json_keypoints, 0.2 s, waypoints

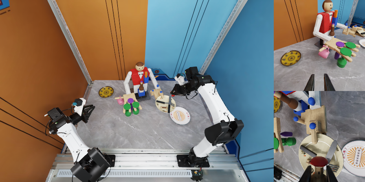R 369 -194 273, 35 41 -84, 16 -91 -37, 25. L 250 339 286, 80 -55 -24, -57 -82 -1, 17. Camera -123 55 885, 64 1 -77, 0 -100 -1
{"right": {"points": [327.3, -242.8, 374.8, 365.3, -173.5, 281.8, 372.6, -214.5, 265.0]}, "left": {"points": [154.0, 404.7, 314.7, 239.8, 323.9, 285.7, 260.6, 354.1, 286.0]}}

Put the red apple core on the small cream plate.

{"right": {"points": [326.4, -225.5, 376.8, 383.7, -169.2, 287.1, 382.6, -186.8, 277.6]}, "left": {"points": [154.1, 404.7, 314.6, 240.1, 324.3, 285.5, 260.4, 353.9, 285.9]}}
